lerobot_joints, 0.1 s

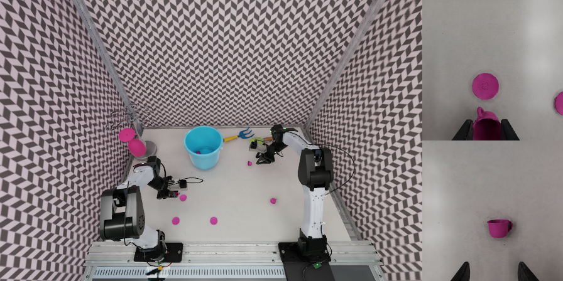R joints 4 130 105 -62 -33 -77, 438 -183 59, -2 54 -84, 99 -12 -10, 44. L joints 7 88 51 -55 25 97, 239 261 65, -1 -43 -90, -100 0 1, 26. Camera -102 65 887, 64 2 -77, 0 -100 -2
{"right_j1.pos": 3.8, "right_j2.pos": 130.3, "right_j3.pos": 104.7, "right_j4.pos": -62.3, "right_j5.pos": -32.7, "right_j6.pos": -76.8, "right_grip.pos": 47, "left_j1.pos": 7.1, "left_j2.pos": 88.3, "left_j3.pos": 50.7, "left_j4.pos": -54.9, "left_j5.pos": 25.2, "left_j6.pos": 97.0, "left_grip.pos": 27}

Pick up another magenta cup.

{"right_j1.pos": 4.0, "right_j2.pos": 129.5, "right_j3.pos": 103.1, "right_j4.pos": -58.5, "right_j5.pos": -30.8, "right_j6.pos": -80.4, "right_grip.pos": 48, "left_j1.pos": 7.1, "left_j2.pos": 88.3, "left_j3.pos": 50.7, "left_j4.pos": -54.9, "left_j5.pos": 25.2, "left_j6.pos": 97.0, "left_grip.pos": 20}
